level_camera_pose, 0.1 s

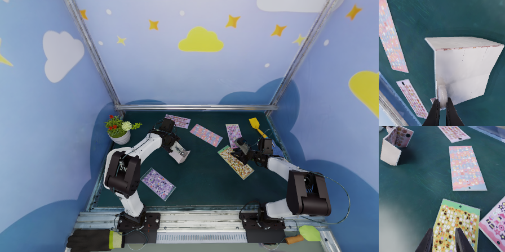R 267 795 458, -67 55 50, 61 2 80, 28. L -70 793 499, 32 89 33, -61 46 -65, 9. Camera 893, 1 77 64, 100 -1 0
R567699364433555550561502580028 L482698375532589533439546435009

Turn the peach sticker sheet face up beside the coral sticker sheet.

R567699365433555550561502580028 L487707380524593527439537430002
